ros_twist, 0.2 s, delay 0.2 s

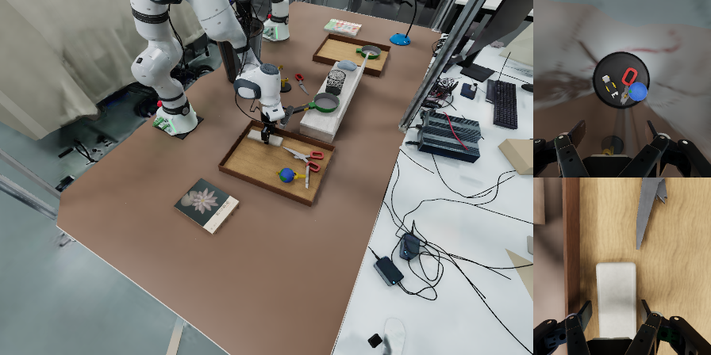R 440 -414 25, 0 0 -100, 14 -99 0, 72. L 73 -7 245, 1 0 -100, -18 98 0, 87. Camera 839 -1129 866, -29 49 -82, 87 49 -1

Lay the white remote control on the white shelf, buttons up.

right_twist: {linear: {x: 0.001, y: 0.000, z: -0.001}, angular: {x: 0.00, y: 0.00, z: 0.00}}
right_gripper: {position: 0.072}
left_twist: {linear: {x: 0.000, y: 0.000, z: 0.000}, angular: {x: 0.00, y: 0.00, z: 0.00}}
left_gripper: {position: 0.087}
